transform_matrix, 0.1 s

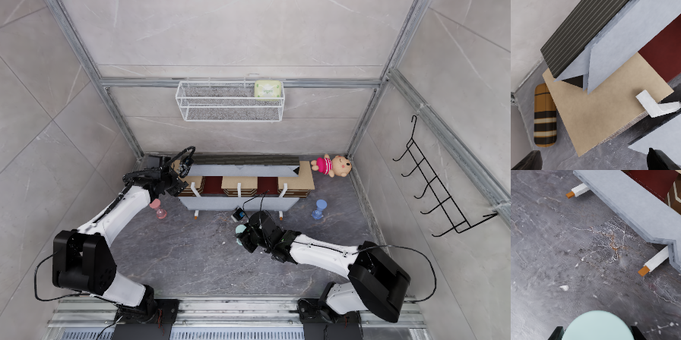R 239 -8 109, 48 60 -64, 78 -63 0, 43. L 435 260 186, 71 0 -70, -51 -69 -51, 71. Camera -125 -53 888, 65 -1 -76, 0 -100 0
right matrix: 0.405 0.779 0.478 0.239 0.499 -0.627 0.598 -0.008 0.766 -0.004 -0.643 0.109; gripper: 0.043
left matrix: 0.485 -0.507 0.713 0.435 -0.720 -0.694 -0.003 0.260 0.496 -0.512 -0.702 0.186; gripper: 0.071

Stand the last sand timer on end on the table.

right matrix: 0.385 0.779 0.496 0.241 0.476 -0.628 0.616 -0.007 0.791 -0.001 -0.612 0.103; gripper: 0.037
left matrix: 0.484 -0.508 0.712 0.435 -0.721 -0.693 -0.003 0.260 0.495 -0.512 -0.702 0.186; gripper: 0.072
